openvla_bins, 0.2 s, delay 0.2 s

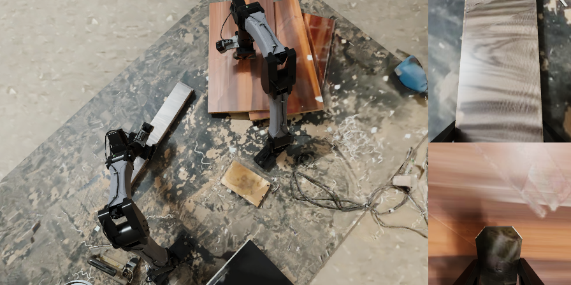R 126 -387 1052, 6 18 98, -8 -98 19, 40. L -282 -6 1052, 28 -33 90, 87 49 -9, 76. Camera 1062, 0 -20 -98

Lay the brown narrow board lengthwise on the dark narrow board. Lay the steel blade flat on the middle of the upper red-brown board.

128 128 138 128 127 128 78 128 128 128 128 128 128 167
